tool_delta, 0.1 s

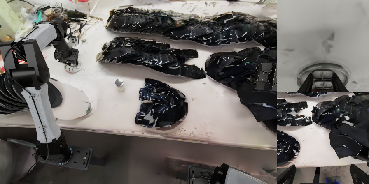R 368 432 234, 7 88 47, 99 0 -15, 95. L -358 737 505, -1 100 -1, 99 1 -12, 35. Camera 750, -2 91 42, 100 2 0

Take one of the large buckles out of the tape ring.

L499501494499499500465
